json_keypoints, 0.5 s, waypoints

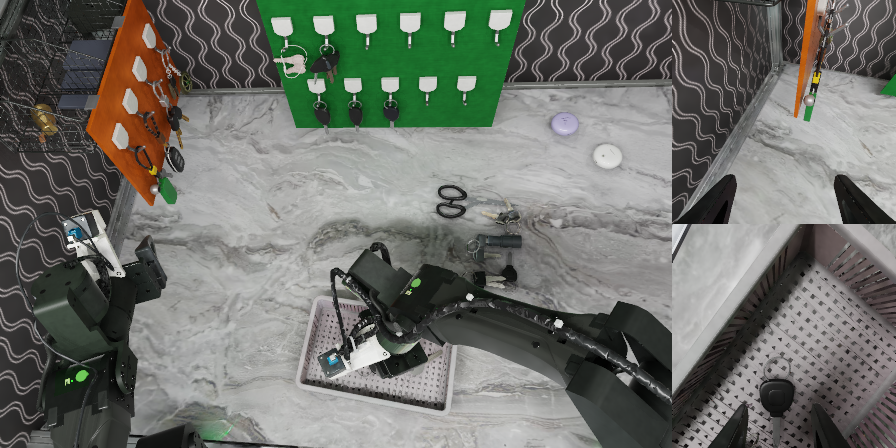R 179 44 46, -14 34 -93, 88 48 4, 42. L 279 399 217, 85 28 -44, 31 -95 0, 67. Camera -3 -1 868, 44 13 -89, 7 -99 -11
{"right": {"points": [196.3, 3.6, 157.4, 152.0, 29.2, 44.5, 206.2, 58.7, 46.8]}, "left": {"points": [176.6, 365.8, 269.7, 292.7, 357.4, 217.2, 265.7, 440.5, 216.9]}}

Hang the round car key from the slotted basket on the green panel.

{"right": {"points": [196.6, 9.7, 137.6, 148.9, 29.6, 24.9, 203.9, 59.4, 24.2]}, "left": {"points": [176.5, 365.8, 269.7, 292.6, 357.4, 217.1, 265.6, 440.5, 216.7]}}
